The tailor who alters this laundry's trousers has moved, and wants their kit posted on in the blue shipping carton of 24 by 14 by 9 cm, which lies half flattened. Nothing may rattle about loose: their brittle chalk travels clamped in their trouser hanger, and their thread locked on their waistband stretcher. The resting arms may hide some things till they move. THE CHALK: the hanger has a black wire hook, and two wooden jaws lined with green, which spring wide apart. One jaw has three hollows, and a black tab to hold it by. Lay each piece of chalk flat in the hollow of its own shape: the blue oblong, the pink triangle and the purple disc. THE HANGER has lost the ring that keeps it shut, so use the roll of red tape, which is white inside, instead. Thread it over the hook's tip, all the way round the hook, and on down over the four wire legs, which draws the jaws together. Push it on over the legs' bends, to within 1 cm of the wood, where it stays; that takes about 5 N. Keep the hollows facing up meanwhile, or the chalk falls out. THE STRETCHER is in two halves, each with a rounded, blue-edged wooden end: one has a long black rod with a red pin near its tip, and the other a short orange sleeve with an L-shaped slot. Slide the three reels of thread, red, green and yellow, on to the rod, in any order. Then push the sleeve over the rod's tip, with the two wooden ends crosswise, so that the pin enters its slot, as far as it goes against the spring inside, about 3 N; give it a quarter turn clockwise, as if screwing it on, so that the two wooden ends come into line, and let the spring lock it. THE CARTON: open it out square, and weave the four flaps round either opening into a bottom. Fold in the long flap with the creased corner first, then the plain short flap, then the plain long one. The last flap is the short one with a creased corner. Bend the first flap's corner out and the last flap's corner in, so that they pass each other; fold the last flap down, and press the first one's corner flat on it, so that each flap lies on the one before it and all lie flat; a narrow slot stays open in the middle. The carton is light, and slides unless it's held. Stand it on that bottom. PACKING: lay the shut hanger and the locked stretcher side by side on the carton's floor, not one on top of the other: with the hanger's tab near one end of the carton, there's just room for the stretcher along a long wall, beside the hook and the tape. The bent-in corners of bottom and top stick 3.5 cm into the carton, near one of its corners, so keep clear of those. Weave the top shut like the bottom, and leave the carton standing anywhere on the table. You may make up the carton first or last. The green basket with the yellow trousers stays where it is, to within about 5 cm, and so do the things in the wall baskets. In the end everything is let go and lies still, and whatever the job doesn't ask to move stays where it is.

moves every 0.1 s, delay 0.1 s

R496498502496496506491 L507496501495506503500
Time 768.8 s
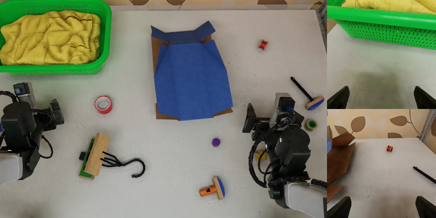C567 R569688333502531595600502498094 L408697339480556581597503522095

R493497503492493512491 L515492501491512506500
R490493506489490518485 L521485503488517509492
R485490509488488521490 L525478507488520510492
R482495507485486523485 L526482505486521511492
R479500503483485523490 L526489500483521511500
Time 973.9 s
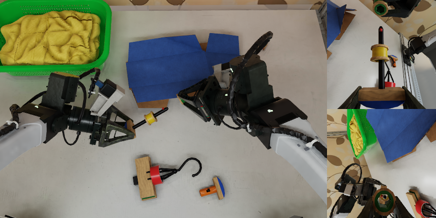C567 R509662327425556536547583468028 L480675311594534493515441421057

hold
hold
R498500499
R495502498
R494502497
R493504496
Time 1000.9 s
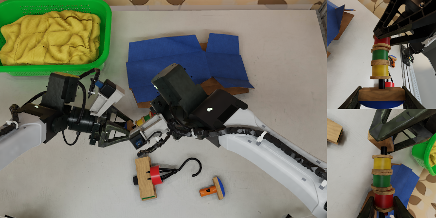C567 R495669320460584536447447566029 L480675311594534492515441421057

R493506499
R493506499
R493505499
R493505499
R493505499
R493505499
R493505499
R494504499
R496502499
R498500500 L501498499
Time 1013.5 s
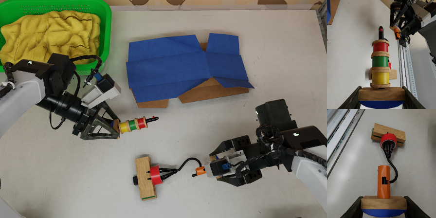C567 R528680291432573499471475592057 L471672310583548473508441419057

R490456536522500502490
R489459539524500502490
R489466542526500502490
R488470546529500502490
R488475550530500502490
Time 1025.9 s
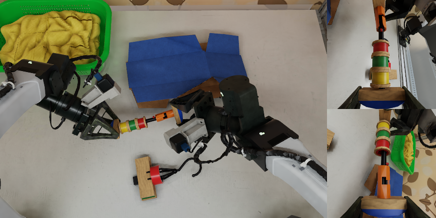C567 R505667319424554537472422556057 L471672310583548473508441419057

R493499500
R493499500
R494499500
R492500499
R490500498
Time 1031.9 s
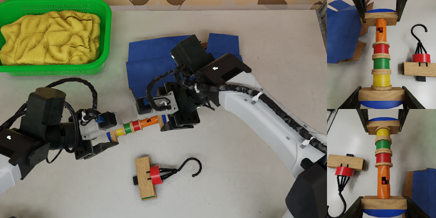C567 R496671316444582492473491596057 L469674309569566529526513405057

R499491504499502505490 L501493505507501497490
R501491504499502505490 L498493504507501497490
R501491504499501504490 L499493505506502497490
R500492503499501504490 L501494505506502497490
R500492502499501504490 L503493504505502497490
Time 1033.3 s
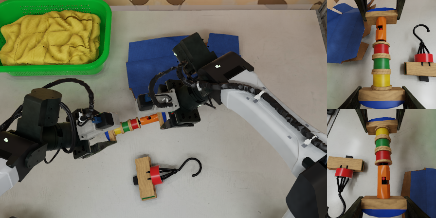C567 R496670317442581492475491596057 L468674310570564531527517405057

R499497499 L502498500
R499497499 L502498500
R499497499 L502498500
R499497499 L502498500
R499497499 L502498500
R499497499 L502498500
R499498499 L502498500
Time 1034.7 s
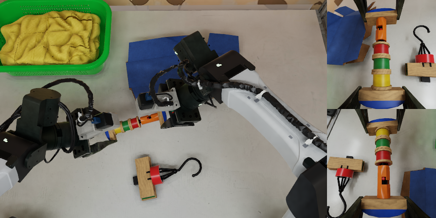C567 R496669317441581492475491597057 L468673310571563532526519405057

R498499499 L501499500500501500515
R498499499 L501499500500500500513
R500501497 L497502504500497502500
R501502498 L496503504500496503500
R501502498 L495503504499496503500
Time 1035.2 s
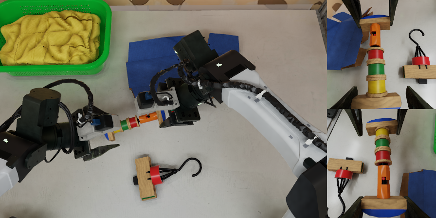C567 R495668317440580492475490596057 L470672309574560529523518404071

R501502498 L484495500499496503500
R502502498 L472486495499495504500
R502502498 L474487495499496504500
R503503499 L471485505497491504491
R504504498 L469487516495487504491
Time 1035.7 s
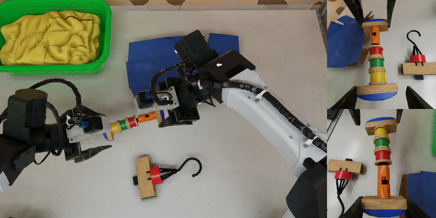C567 R494668317438578492474489596057 L465667307576558530523520405067

R504504497499501497490 L468490530492481503480
R505505497498501497490 L471492540492478503485
R505506496498501496490 L478499537492480503492
R499510490497508497490 L477500541491477503488
R492515485497514499490 L475497547493474503488
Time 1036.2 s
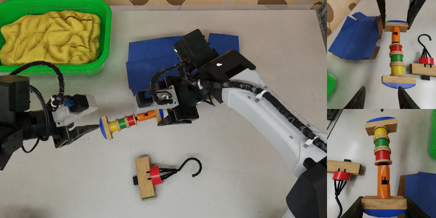C567 R494667318438578494475488596057 L459663315573558536535513407046

R493516484497516498490 L475495547495475504493
R490512482499519499490 L472495551495473504493
R488507488501522500490 L470495554495471504494
R492507491502521500490 L471496550495472504500
R490509493501523500490 L469495552495471504500
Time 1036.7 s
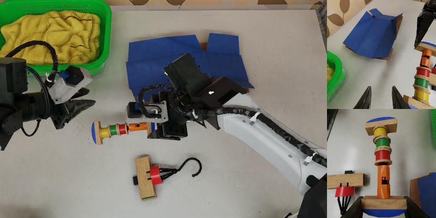C567 R488673311436577500491492599057 L456660328567559544551505414031

R489510494502525501490 L468494554495470504500
R492509495502523500490 L469494550496472504500
R491508495503524501490 L467495551496471504500
R489506497503526502490 L465495553495469504500
R492506498504524502490 L466494549496471504500
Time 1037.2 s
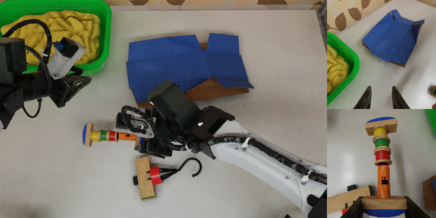C567 R481678305437576512512494599057 L452658341559561553567499426031

R490507496504526503490 L470497537497476505500
R489507497504529503490 L473500523498481505500
R486508495504532504490 L476501518499484506500
R485508495504534505490 L477501517500486506500
R486512497504536505490 L478501516500487506500
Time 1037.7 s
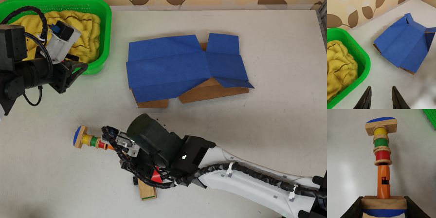C567 R472682297439574528538495593057 L449657348553563557575496434031

R487518498504537504490 L478500516500487506500
R489521498503538503490 L478501516500487506500
R490517499504538503490 L478501516500487506500
R488510501506538505490 L478501516500487506500
R486503502507538506490 L478501516500487506500
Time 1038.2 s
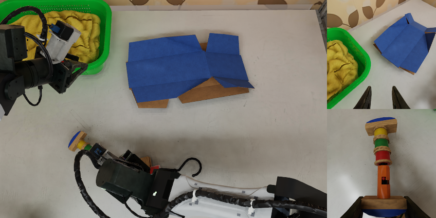C567 R464691289450575543563498578057 L449657348553563557575496434031

R489504500507538505490 L478500516500487506500
R493508499506538503490 L480501514500488506500
R497512498507538502490 L484502510500491505500
R502512498507535500490 L487503508500492505500
R510509502508529498490 L487503507500493505500
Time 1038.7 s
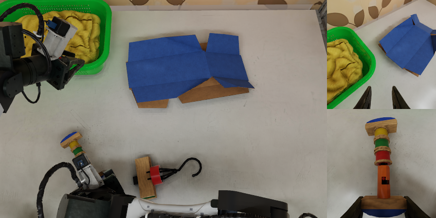C567 R450697283464573558588506548057 L447656351549563560579497438031

R517508507509522497490 L487503507500493505500
R521508511510516496490 L488503507500493505500
R520509512511512495490 L488503507500493505500
R516508510511509495490 L488503507500493505500
R515506509511508495490 L488503507500494505500
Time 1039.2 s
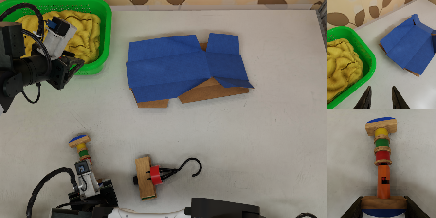C567 R451702282473573562594507534057 L447656351549563560579497439031

R513502508511506495490 L488503507500494505500
R512501508511505496490 L489502506500494504500
R512501509511505496490 L490502505500495504500
R512503509511505496490 L490501505501495504500
R512503509511504496490 L490501505501495504500
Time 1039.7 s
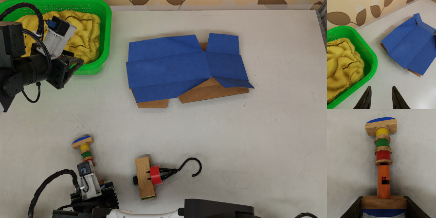C567 R451705282474573563595507532057 L446657351548564560580497440031

R513501509511504495490 L491501505501495504500
R514499509510504495490 L491501504500495504500
R515500509510504494490 L491501504500495504500
R515499509510504494490 L491501504501495503500
R515499509510504494490 L491501504500496503500
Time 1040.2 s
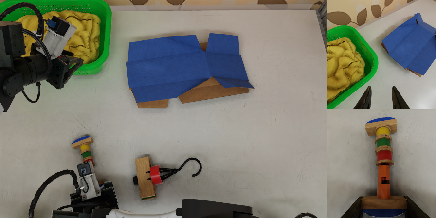C567 R450705282473573563595507532057 L446657351547564561580498440031

R515499508510504494490 L492501504500496503500
R515499508510504494490 L492501504501496503500
R515499509510504495490 L492501504501496503500
R515499509510504494490 L492501504500496503500
R515500509510504494490 L492501504500496503500
R515499509510504494490 L492501504501496503500
R515499509510504494490 L492501504501496503500
R515499509510504494490 L492501504500496503500
R515499509510504494490 L492501504500496503500
R515500509510504494490 L492501504501496503500
R514499508510504495490 L492501504501496503500
R513499507509503495490 L492501504500496503500
R513499506508503495490 L492501504500496503500
R513500506507503495490 L492501504501496503500
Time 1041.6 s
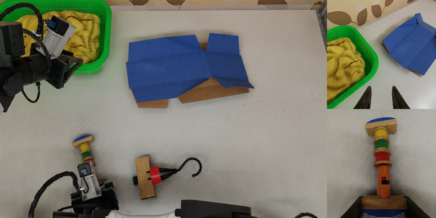C567 R451705283475571565595506531057 L446657351547564561580498440031

R513500506507503495490 L492501504500496503500
R512500506507503495490 L492501504500496503500
R512499506507503496490 L492501504501496503500
R512499506507502496490 L492501504501496503500
R512499506507502496490 L492501504500496503500
R512499506507502496490 L492501504500496503500
R512499506507502496514 L492501504501496503500
R512499506507502496514 L492501504501496503500
R512499506507502496513 L492501504500496503500
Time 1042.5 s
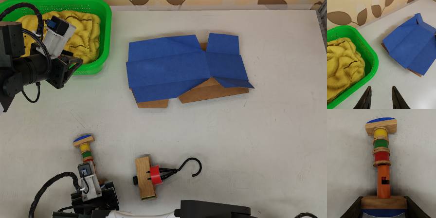C567 R451705283475571566595505530063 L446657351547564561580498440031

R509498505505502496500 L492501504500496503500
R505497504504501498500 L492501504500496503500
R503497503 L492501504501496503500
R506491494 L506508507498496503487
R508484486 L519514510496497502487
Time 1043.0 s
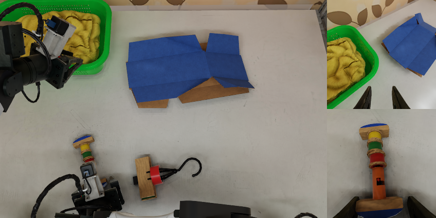C567 R453705284478568570596502529070 L445657352546564561581498441028

R510478480 L531520513494498502493
R509477485 L523515510496498501500
R517470498501500498500 L521512511497497501489
R525465510502499497500 L523510513497496501489
R532462515502498494500 L531513516497497501500
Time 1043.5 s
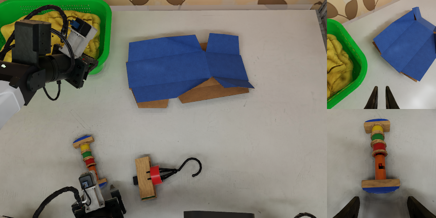C567 R457701278478569569595498532070 L457664354547569554580492440006

R525469513502498495500 L525512512498497501500
R526473518503497494495 L523514511497497501494
R532478520503495491495 L525513513497496501494
R539476524503494489500 L532515516496497500500
R526476520502495494500 L524513511497497501500
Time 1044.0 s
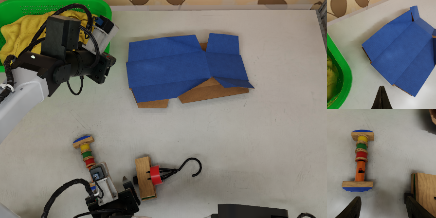C567 R466694282481568570593490535066 L468670358549572549579488440000

R525475519502494494500 L524514510496497501500
R528479519502493492500 L525514511496497501500
R534480521502492490500 L532517514495497501500
R524482517501494494500 L523517507495498502500
R523482516501493495494 L524519505494498502500
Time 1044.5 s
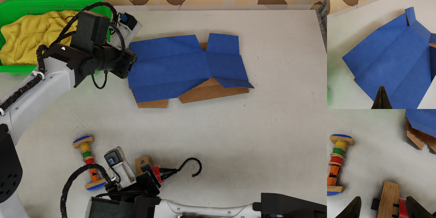C567 R479687291484567572589478540066 L482675362551573545578483440000

R525484517500492493494 L524519506494498502500
R532484520500491492500 L531520510493498501500
R522485516500493495500 L522520505494498502500
R522486515500492495500 L510516499495498503500
R523488516500490494500 L498509497497497504500
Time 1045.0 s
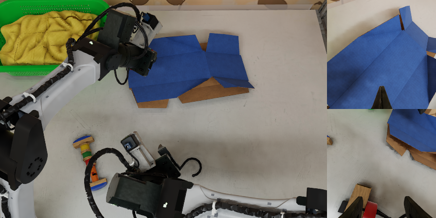C567 R490682298487567573584468544060 L494681365553575539576478440000

R531488520500489492500 L495503499499497503500
R521488516500492495500 L495503500499497503500
R519488515500491496494 L495503500500497503500
R520491516500489494494 L495503500500497503500
R530492520500489493500 L495503501500498503500
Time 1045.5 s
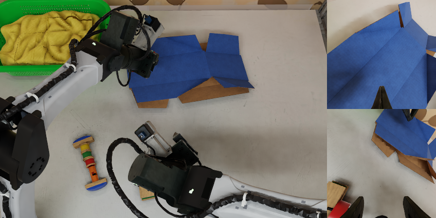C567 R502679305489567574576458550057 L494682365553576538577477440000

R520490515501491496500 L495503501500498503500
R517491514501489496500 L496502501500498503500
R519493516501488495500 L495503500500498503500
R528494522501488494500 L495503501500498503500
R518492516502490497500 L495503500500498503500
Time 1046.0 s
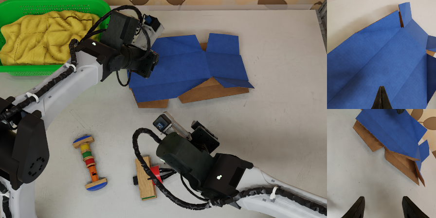C567 R515678312492568573567449554055 L494682365553576538577476440000

R514492516502488497500 L495503500500498503500
R515494517503487496500 L496502501500498503500
R526495523503488494500 L495503500500498503500
R516493517503489497500 L495503501500498503500
R513492517504487497500 L495503501500498503500
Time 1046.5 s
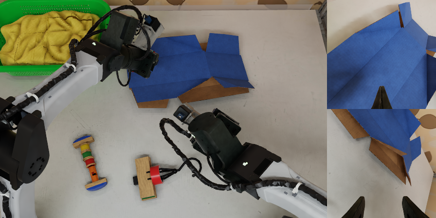C567 R529679320495568573557442558055 L494682365553576538577477440000

R515494519504486496500 L495503500500498503500
R524496524504487495500 L496503500500498503500
R514493518504488498500 L495503500500498503500
R511493519505486498500 L495503501500498503500
R514494520506485497500 L496503500500498503500
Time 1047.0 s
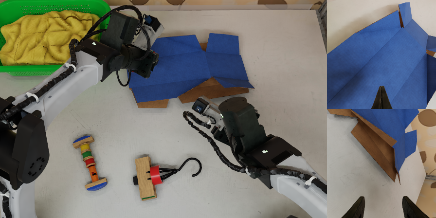C567 R540680327496568573546437562055 L494682365553576538577476440000

R523497525506486495500 L496503500500498503500
R513495520506488497500 L495503501500498503500
R508498521506487497500 L495503500500498503500
R507501521506486497500 L496503500500498503500
R513504521505488497500 L496503500500498503500
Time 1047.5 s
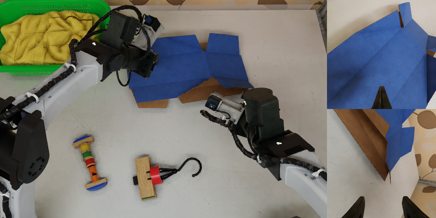C567 R550682333496567574535432564055 L494682365553576538577476440000

R512502520505489497500 L495503500500498503500
R504497517506489499500 L495503500500498503500
R497497517506491501500 L495503500500498503500
R493497516505492502500 L495503500500498503500
R492499515505494503500 L495503501500498503500
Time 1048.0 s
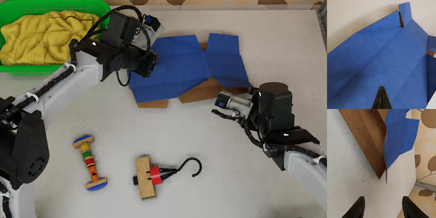C567 R556686338496567574526429566055 L494682365553576538577477441000

R493497515505495504500 L496503500500498503500
R494495515505496504500 L497502500500498503500
R494495515505496504500 L497502500
R494495515505496504500 L498501499
R494492514505497504500 L498501499
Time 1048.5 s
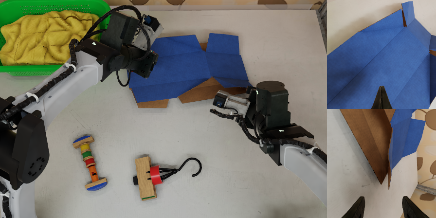C567 R556690341495568573524430567055 L493682365551577539578478442000

R495489512506497504500
R495487511506497504500
R495486511506497504500
R495488509505497504500
R495488509504497504500
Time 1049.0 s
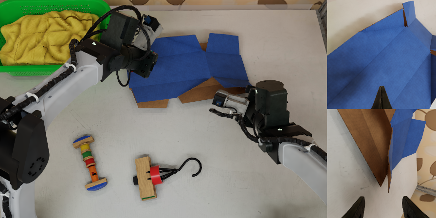C567 R556690342495567574524429566055 L493682365550577539579479442000

R495489509504497504500
R495488509504497504500
R495488509504497504500
R495488509504497504500
R495488509504497504500
R495488509504497504500
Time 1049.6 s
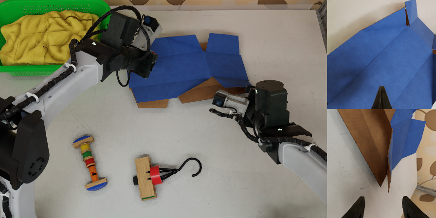C567 R556690342494567574524429566055 L492683365549578540579479443000

R495488509504497504500
R496490508504498503500
R497494505503499502500
R498497502
R498498502
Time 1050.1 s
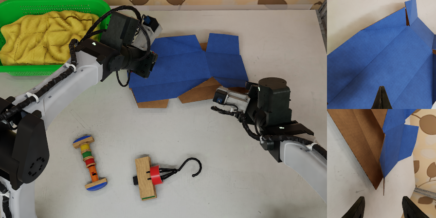C567 R555688343491565576524428565055 L492683365549578540579479443000

R499498501
R499498501
R499499501
R499499501
R499499501
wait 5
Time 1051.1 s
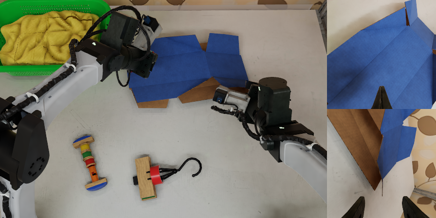C567 R555688344491564576525427564055 L492683365549578540579479443000

hold
hold
R500505505 L500507500
R499509512500499499500 L500514501
R499512517 L500519502
R499506519501499498500 L501518504
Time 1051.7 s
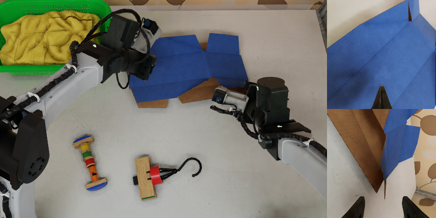C567 R554692345490566574524429566055 L492686364548579538579479443000

R499498517503499499500 L502513506
R499495516504499499490 L503511507
R500497513504499499490 L503510507
R500500512502499499494 L502512506
R500500511502499499491 L501513505
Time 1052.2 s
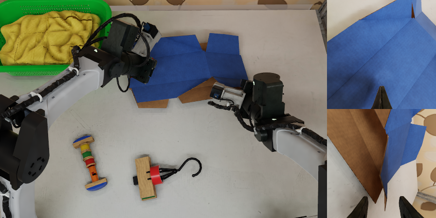C567 R554694350490565575523428565046 L492688364549578539579479443000

R499499512502499499491 L502512505
R499499512503499499495 L502511505
R499498510 L502511504
R500497507 L501511504
R500495506 L501511504
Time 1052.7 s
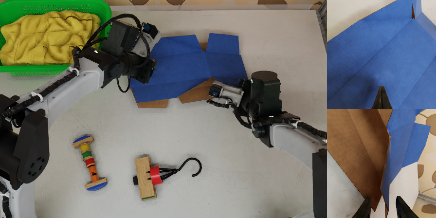C567 R554696352490565575523428565037 L492688364549577540579479443000

R500494505 L501511504
R500495504 L501512504
R500496504 L501511504
R500496504 L501512504
R500496504 L501511503
R500496504 L501511503
R500496504 L501511504
R501497503 L501511504
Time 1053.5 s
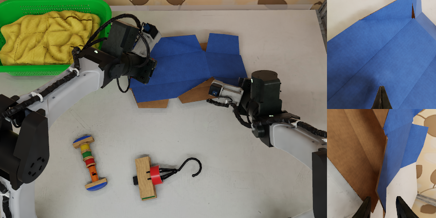C567 R554695353490564576522427564037 L492689364549577540579479443000

L501511504
L501511504
L501511504
L501511504
L502511503
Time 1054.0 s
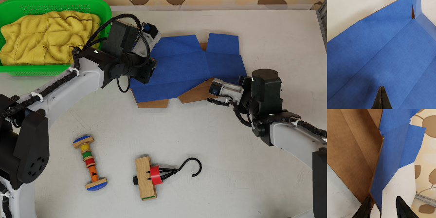C567 R554695354490564577522426564037 L492689364549577540579479442000

L501511502
L501507501
L501503501
L501503501
L501503501
L501503500
L501503500
L500503500
L500503500
L500503500
R500500499499500500463 L500503500
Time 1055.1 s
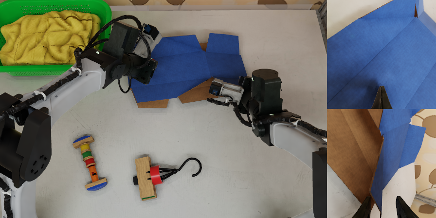C567 R554695354490564577522426564037 L492690365549577540579479443000

R499500500499500500463 L500503500
R500500499499500500486 L501503500
L501503500
R500502498 L500503500
R500502498
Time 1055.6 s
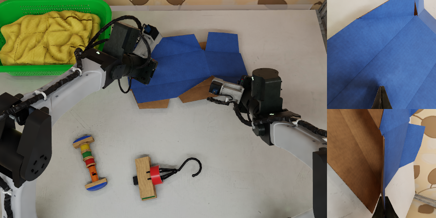C567 R554694354490563577522426563003 L492691365549578540579479443000

R498501496498501505499 L499497501
R496500495498502511499 L498494501
R493498495497503516499 L498488502
R491495494498503520499 L497482503
R488493494497504526499 L496477504499501500500
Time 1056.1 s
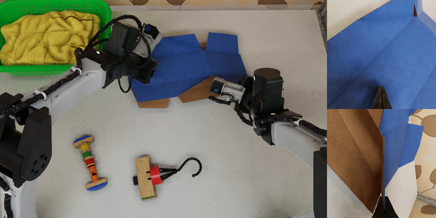C567 R554694354488563576527428564003 L492690365549577540579479442000

R486492493498504529499 L496475503
R483491492498504532499 L497473503499503500500
R481491490498503534499 L498475502498503501500
R481493489498502531499 L499480500498503501500
R482494488498501528499 L499486499498502501500
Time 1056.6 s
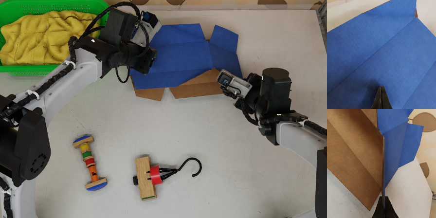C567 R552692355477559578550439561003 L493681368551576541578479441000

R482495488497500525499 L499493498497502502500
R483496488497500523499 L499494498497502502500
R484497488497500522499 L501492500498502501500
R485498488498500522499 L502491499
R485498488498500522499 L502492499498502501500
